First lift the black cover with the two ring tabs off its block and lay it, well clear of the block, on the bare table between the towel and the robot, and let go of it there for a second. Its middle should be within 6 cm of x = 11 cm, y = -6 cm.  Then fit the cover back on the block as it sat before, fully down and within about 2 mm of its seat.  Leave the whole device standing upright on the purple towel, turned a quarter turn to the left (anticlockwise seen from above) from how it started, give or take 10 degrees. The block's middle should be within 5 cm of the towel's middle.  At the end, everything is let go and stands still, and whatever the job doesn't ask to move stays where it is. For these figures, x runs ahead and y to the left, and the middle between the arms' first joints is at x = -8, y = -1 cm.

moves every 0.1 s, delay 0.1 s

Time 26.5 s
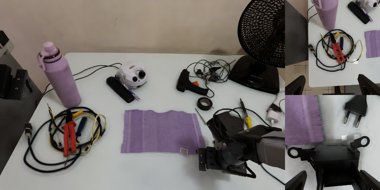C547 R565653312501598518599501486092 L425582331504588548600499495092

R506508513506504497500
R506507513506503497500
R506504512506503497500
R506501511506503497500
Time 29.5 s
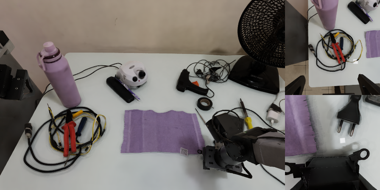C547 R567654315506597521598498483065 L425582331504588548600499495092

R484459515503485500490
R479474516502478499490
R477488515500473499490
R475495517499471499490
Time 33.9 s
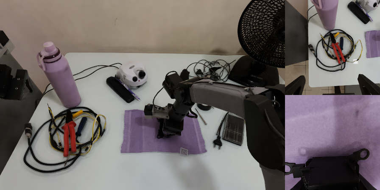C547 R529655350477597506519499598065 L425582331504588548600499495092

R496499497499498502490
R498499499
hold
hold
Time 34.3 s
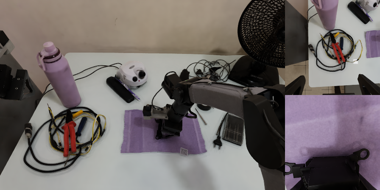C547 R527655349475597504517500599065 L425582331504588548600499495092

hold
hold
R501499501500501500528
R501499501500501500528
R501499501500501500525
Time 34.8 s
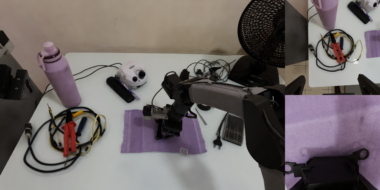C547 R527655349475597504517500599079 L425582331504588548600499495092

R502501499
R502502499
R502502499
R502502499
R502502499
R502502499
R506491499
R510481499
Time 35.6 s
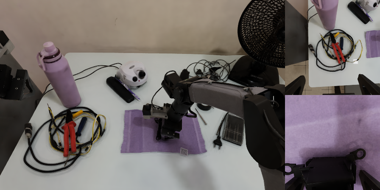C547 R527654349475597504517500599092 L425582331504588548600499495092

R513464498
R514447500
R516435502503500501500
R516429500504499501500
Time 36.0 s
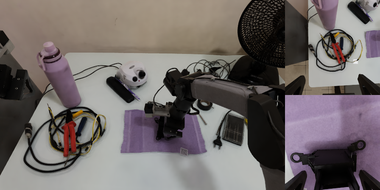C547 R530649348476597501518503598092 L425582331504588548600499495092

R513446498503499501500
R510467494
R507483493
R505489495
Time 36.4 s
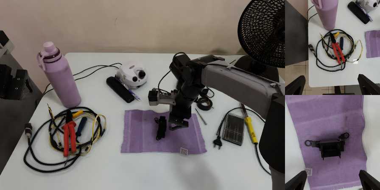C547 R532636349476597504519501598092 L425582331504588548600499495092

R504488499
R503488500503498501500
R503488501503499501500
R502489501503499501500
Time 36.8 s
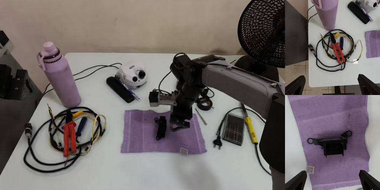C547 R533635348476597503518502598092 L425582331504588548600499495092

R501493500
hold
hold
R500503500
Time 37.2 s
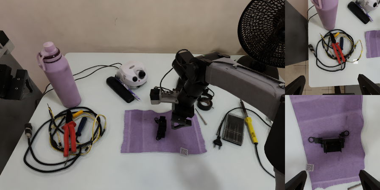C547 R533632348475597505517499599092 L425582331504588548600499495092

R500503500
R500502500
R500502500
R500502500
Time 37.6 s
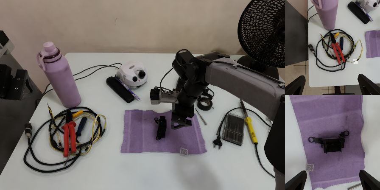C547 R533632348475597505517499599092 L425582331504588548600499495092

R500502500
R500502500
R500502500
R500502500
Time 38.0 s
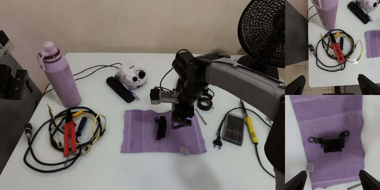C547 R533632348475597505517499599092 L425582331504588548600499495092

R500502500
R500502500
R500502500
R500502500
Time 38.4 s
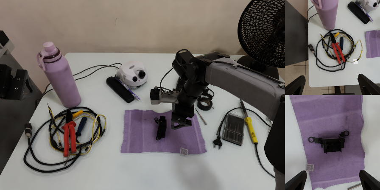C547 R533632348475597505517499599092 L425582331504588548600499495092

R500502500
R500502500
done
